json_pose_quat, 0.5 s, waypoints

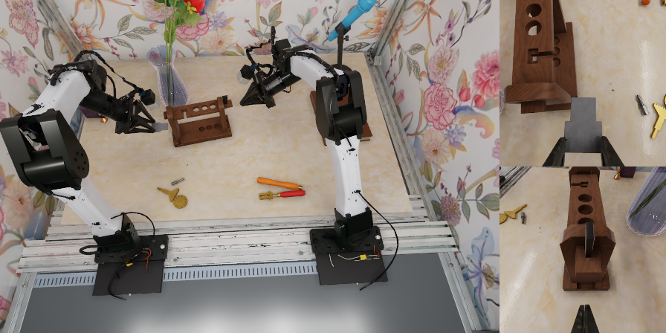R 425 -30 122, -15 85 -51, 98 17 -1, 0. L 326 247 151, 6 -62 -79, -100 -9 -1, 32. Camera -191 -34 829, 47 -1 -88, -4 -100 -1
{"right": {"position": [0.425, -0.030, 0.122], "rotation": [0.381, -0.560, -0.664, -0.316], "gripper": 0.000}, "left": {"position": [0.326, 0.247, 0.151], "rotation": [0.217, 0.696, -0.639, 0.246], "gripper": 0.032}}

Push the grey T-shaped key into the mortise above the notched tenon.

{"right": {"rotation": [0.382, -0.560, -0.664, -0.315]}, "left": {"position": [0.356, 0.281, 0.176], "rotation": [0.224, 0.707, -0.620, 0.255], "gripper": 0.000}}
